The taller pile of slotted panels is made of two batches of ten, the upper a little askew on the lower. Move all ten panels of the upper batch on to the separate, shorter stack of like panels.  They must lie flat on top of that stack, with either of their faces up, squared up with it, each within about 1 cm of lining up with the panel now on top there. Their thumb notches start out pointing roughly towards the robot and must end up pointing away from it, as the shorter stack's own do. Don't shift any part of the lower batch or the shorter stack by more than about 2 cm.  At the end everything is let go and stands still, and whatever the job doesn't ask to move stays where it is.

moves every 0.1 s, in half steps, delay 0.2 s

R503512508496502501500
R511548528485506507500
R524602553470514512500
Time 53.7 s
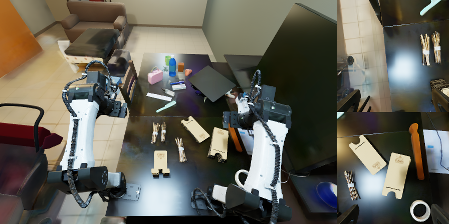C550 R579626341508587548599497488094 L442629355505590544600499490094

R532656572455522517500
R533692573449528517500
R528702560447530513500
R519690538453530509500
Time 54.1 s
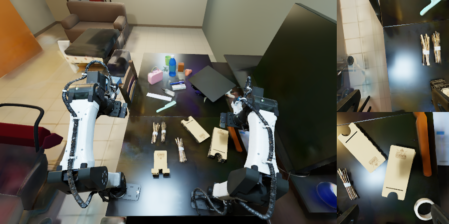C550 R583648348502597525598503481094 L442629355505590544600499490094

R511656522461526504500
R507606508475520500500
R504550505489514497500
R501516504497508497500
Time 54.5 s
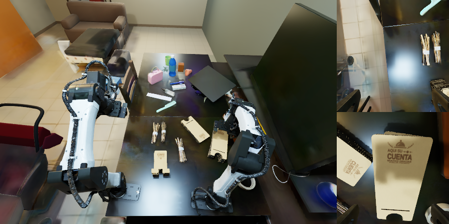C550 R585677352498600499595502469094 L442629355505590544600499490094

R499504503499504496500
R497504497
R496504495
R496504493
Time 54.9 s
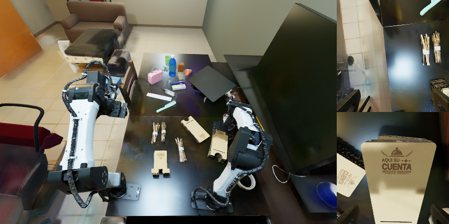C550 R586679353499600500594501467094 L442629355505590544600499490094

R496502493
R496502493
R497502492
R497502492
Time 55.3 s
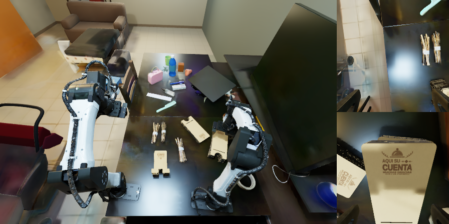C550 R586679354500600500594500466094 L442629355505590544600499490094

R498502494
R498500494
R498500494
R498500494
R498500494
R499500496
hold
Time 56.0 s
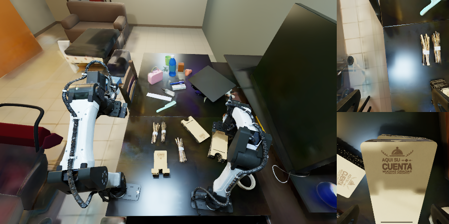C550 R586679353500600499594499466094 L442629355505590544600499490094

hold
hold
hold
hold
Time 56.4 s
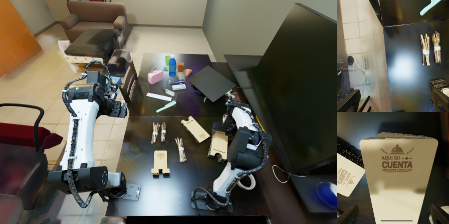C550 R586679353500600498594499466094 L442629355505590544600499490094

R501504497
R502508493
R503512489
R504512488502502499500
R508508497
R511504507509502497500
R511498515511500496500
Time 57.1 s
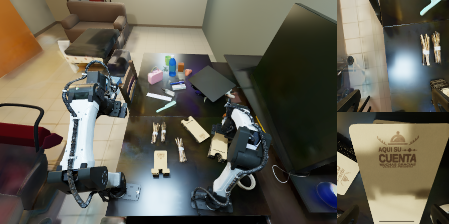C550 R584682349498600493594499466094 L442629355505590544600499490094

R512496517511500496500
R512494517511500496500
R511494515511500496500
R509494516511500496500
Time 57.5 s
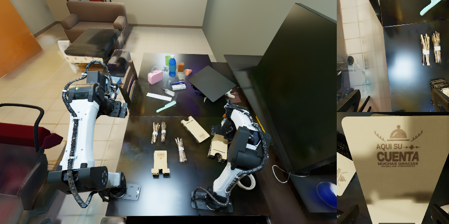C550 R584683349498600493594499466094 L442629355505590544600499490094

R509494516511500496500
R509492514509500497500
R508492510508500497500
R506490504506500498500
R505490503
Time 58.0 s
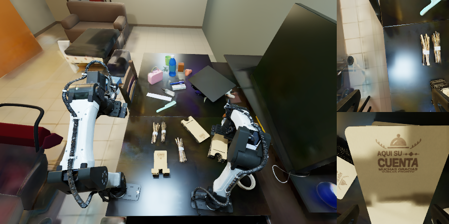C550 R585683350499600496594499466094 L442629355505590544600499490094

R504492501
R502492499
R500496500
hold
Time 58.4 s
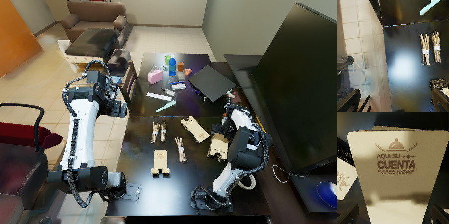C550 R585683351500600498594499466094 L442629355505590544600499490094

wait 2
R499502498
hold
R499504498
R500504500
R500506500
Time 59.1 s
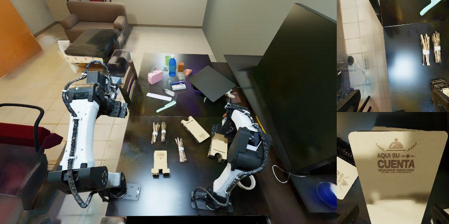C550 R585683350500600498594499466094 L442629355505590544600499490094

R501506502
R500506500
hold
hold
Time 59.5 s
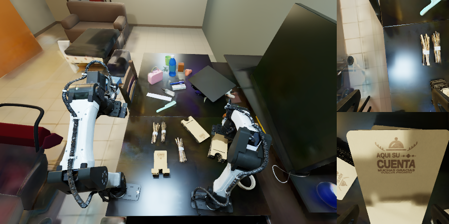C550 R585683350500600498594499466094 L442629355505590544600499490094

hold
hold
R502504499
R502504499
R504506499
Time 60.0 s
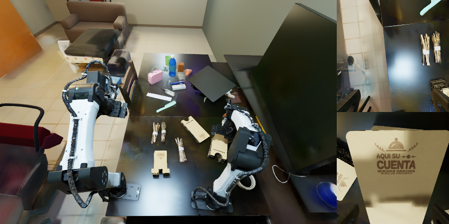C550 R585683350500600498594499466094 L442629355505590544600499490094

R506506498
R504508499
R503508501
R501508502
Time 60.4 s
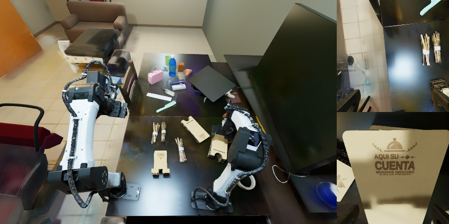C550 R586684350500600498594499466094 L442629355505590544600499490094

R501510502
R500512500
R500512500
R500512500
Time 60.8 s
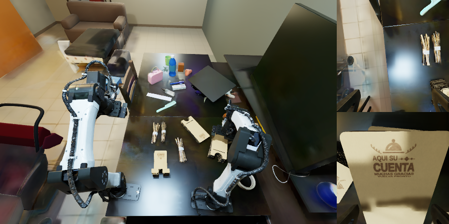C550 R586685350500600498594499466094 L442629355505590544600499490094

R500512500
R500512500
R500512500
R501514502
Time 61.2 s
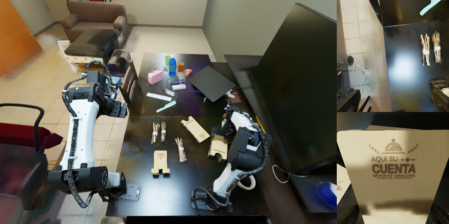C550 R586686350500600498594499466094 L442629355505590544600499490094

R500514500
R500514500
R500516500
R500516500
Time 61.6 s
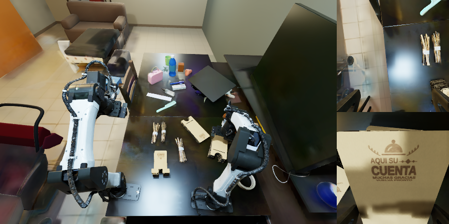C550 R586687350500600499594499466094 L442629355505590544600499490094

R500516500
R500518500
R500518500
R499520498
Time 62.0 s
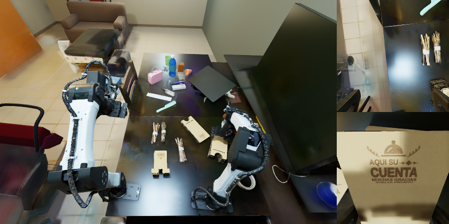C550 R586687350500600499594499466094 L442629355505590544600499490094

R499520498
R499520498
R500520500
R502520499
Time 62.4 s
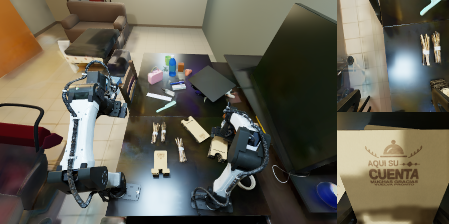C550 R586688350500600499594499466094 L442629355505590544600499490094

R500522500
R499522498
R499524498
R499524498
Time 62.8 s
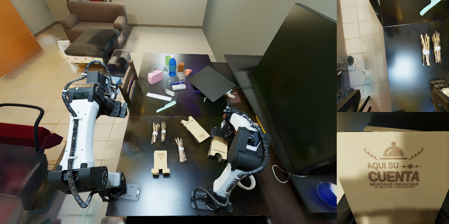C550 R586689350501600500594499466094 L442629355505590544600499490094

R499524498
R499524498
R499524498
R499522498
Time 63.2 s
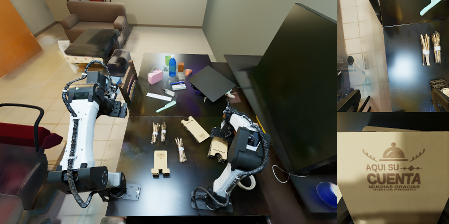C550 R586690350501600500594499466094 L442629355505590544600499490094

R499522498494500502500
R499522496494500502500
R499522496494500502500
R499520496494500502500
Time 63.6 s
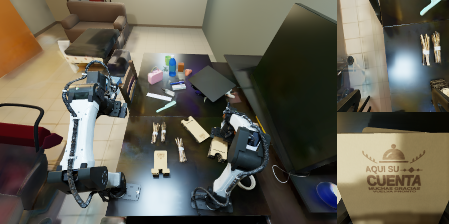C550 R586690351501600501594499466094 L442629355505590544600499490094

R499514498
R499508498
hold
hold
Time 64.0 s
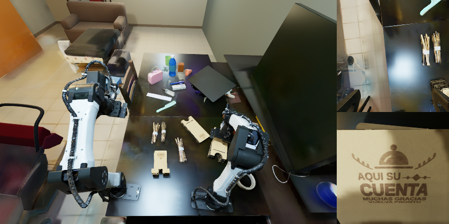C550 R586693350500600498594499466094 L442629355505590544600499490094

hold
hold
R500500500498500501481
R500500500498500501481
R500500500500500500486
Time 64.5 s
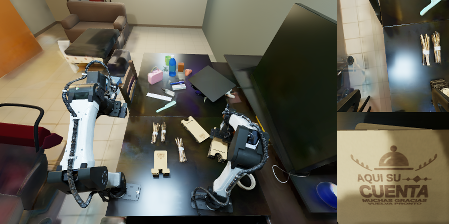C550 R586693350500600498594499466090 L442629355505590544600499490094

R500498500500500500486
R500500500500500500487
R500482500
R500466500
R500458500500506500490
R500452500500510500490
R501456502502524499490
R501464502502540499490
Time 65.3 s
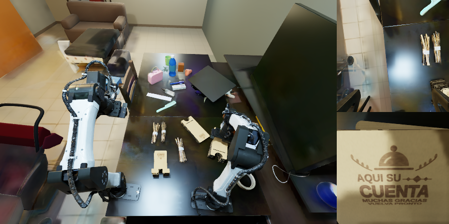C550 R586692350500600497594499466090 L442629355505590544600499490094

R500468500502550499490
R501468502502556499490
R501468504504558499490
R502468506504560499490
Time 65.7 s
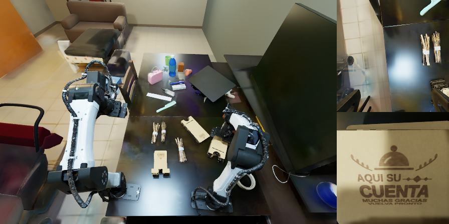C550 R586691350499600496588499452090 L442629355505590544600499490094

R502470506504562499490
R502470506504562499490
R502470506504562499490
R502470506504562499490
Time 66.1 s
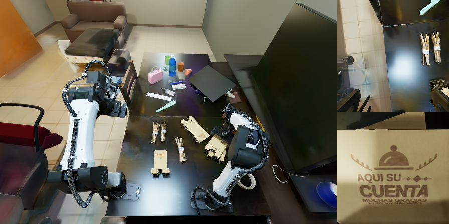C550 R586690350499600496570498429090 L442629355505590544600499490094

R502470506504562499490
R502470506504562499490
R502472506504562499490
R501472504504562499490
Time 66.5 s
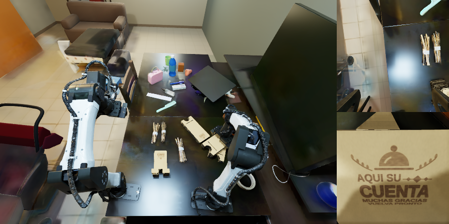C550 R586690350499600496549497413090 L442629355505590544600499490094

R501472504504562499490
R501472504504562499490
R501480504504546499490
R501488504504530499490
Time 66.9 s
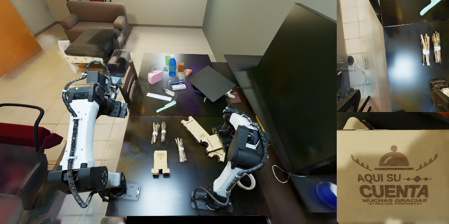C550 R586690350499600496524497403090 L442629355505590544600499490094

R501492504504518499490
R501498504504512499490
R501504504504508499490
R501504504504506499490
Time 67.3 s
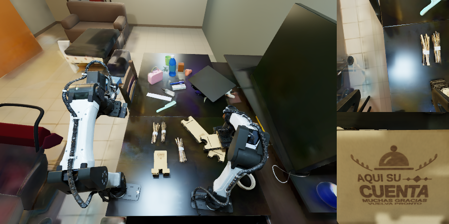C550 R586690350499600496514497401090 L442629355505590544600499490094

R501504504504502499490
R502500506504498499490
R502500506
R501502504
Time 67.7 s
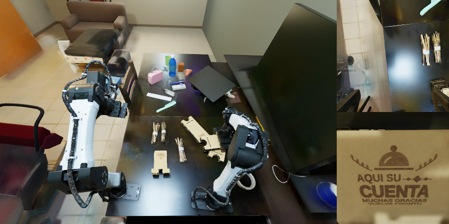C550 R586692350499600496514496401090 L442629355505590544600499490094

R501502504504500499514
R501502504504500499505
R501502504
hold
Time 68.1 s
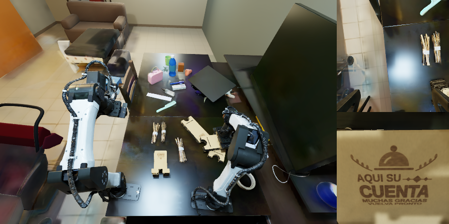C550 R586693350499600497514497401093 L442629355505590544600499490094

hold
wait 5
R499490498
R498482494
R498476494
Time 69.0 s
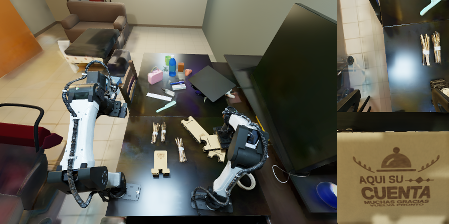C550 R586693350499600497514498401093 L442629355505590544600499490094

R498472494
R498468494
R497464492
R497458492
R497454492
R497452492
R498450494
R499446496
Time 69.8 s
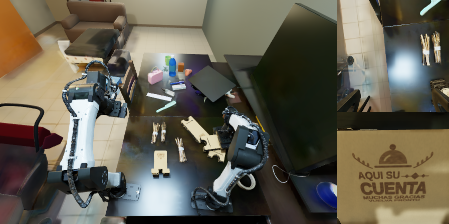C550 R586692349499600497514497401093 L442629355505590544600499490094

R499446496
R499446496
R498446494
R498446494
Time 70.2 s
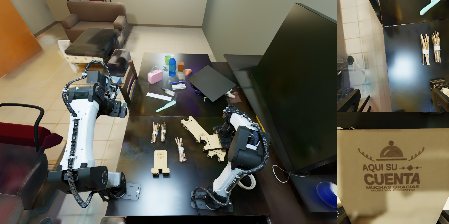C550 R586689349499600497514497401093 L442629355505590544600499490094

R498446494
R498444494
R498442494
R498438494
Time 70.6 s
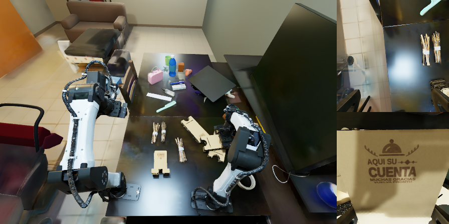C550 R586687350499600497514497401093 L442629355505590544600499490094

R497438492
R497438492
R497438491
R487444492500484500500
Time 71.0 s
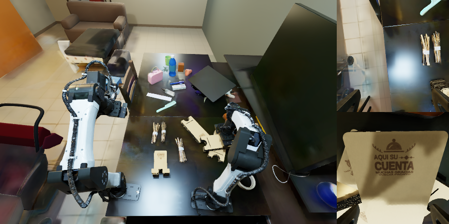C550 R586683350499600498514498401093 L442629355505590544600499490094

R479450492500466500500
R478456490500470500500
R485460492501432502500
R486462496503396501500
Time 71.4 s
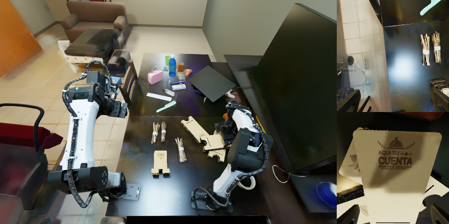C550 R586680350499600497522497402093 L442629355505590544600499490094

R489462497503364501500
R489462497503348501500
R489462497503338501500
R489462497503334501500
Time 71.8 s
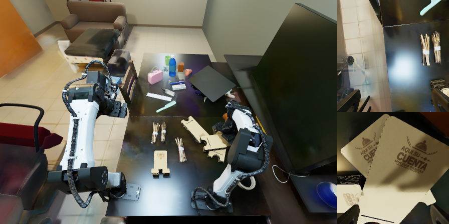C550 R585680349499600497568498427093 L442629355505590544600499490094

R489462499503332501500
R489462499504332501500
R489462499504330501500
R490462501504330501500
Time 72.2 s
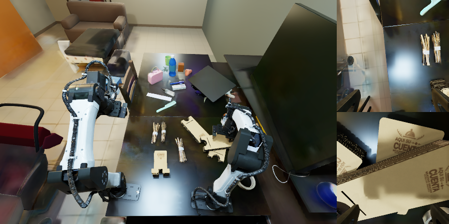C550 R585680349499600496600500496093 L442629355505590544600499490094

R490462501504330501500
R489464499504330501500
R489464499504330501500
R490464501504330501500
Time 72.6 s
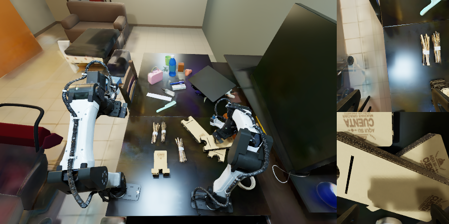C550 R585680349500600497572502569093 L442629355505590544600499490094

R485470501503368501500
R482476502503406501500
R480480502503438501500
R477486501503454501500
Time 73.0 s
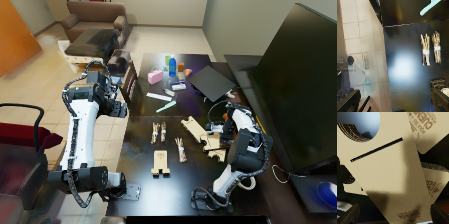C550 R585680349500600497514503599093 L442629355505590544600499490094

R479490501503462501500
R479496501503464501500
R481492500504474501500
R484486501504482501500
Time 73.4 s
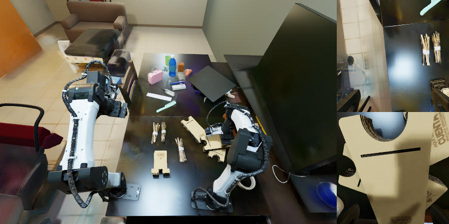C550 R584681349500600497495503600093 L442629355505590544600499490094

R486482503504490501500
R487478504504492501500
R486478503504494501500
R486478503504496501500
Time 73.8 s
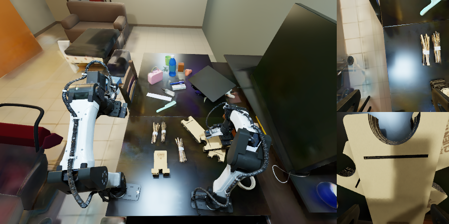C550 R583682349500600497489503599093 L442629355505590544600499490094

R489478499
R493484498
R495490497
R495496497
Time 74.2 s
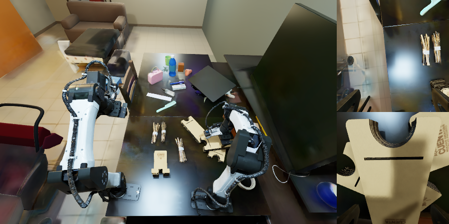C550 R582680349501600500487500599093 L442629355505590544600499490094

R495496497
R497496499
R497498499
hold
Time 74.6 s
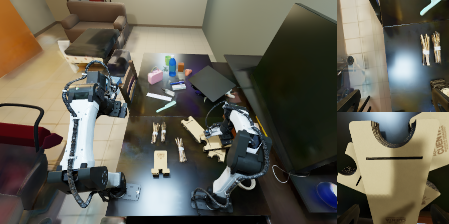C550 R582679349501600499487501599093 L442629355505590544600499490094

hold
hold
hold
hold
